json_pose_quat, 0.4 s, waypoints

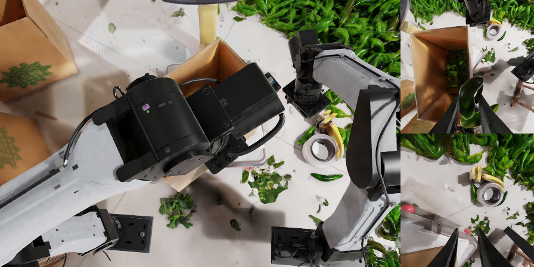R 352 -230 184, -1 -21 -98, -78 -61 14, 35. L 194 -6 445, 33 -18 -93, -74 -66 -14, 34. Camera 52 -1 905, 28 6 -96, 7 -100 -4
{"right": {"position": [0.352, -0.230, 0.184], "rotation": [0.098, 0.897, -0.430, 0.040], "gripper": 0.035}, "left": {"position": [0.194, -0.006, 0.445], "rotation": [0.013, 0.890, -0.414, 0.191], "gripper": 0.034}}

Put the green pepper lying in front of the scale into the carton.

{"right": {"position": [0.355, -0.288, 0.061], "rotation": [0.123, 0.897, -0.423, 0.003], "gripper": 0.034}, "left": {"position": [0.204, 0.000, 0.442], "rotation": [0.023, 0.893, -0.407, 0.189], "gripper": 0.032}}
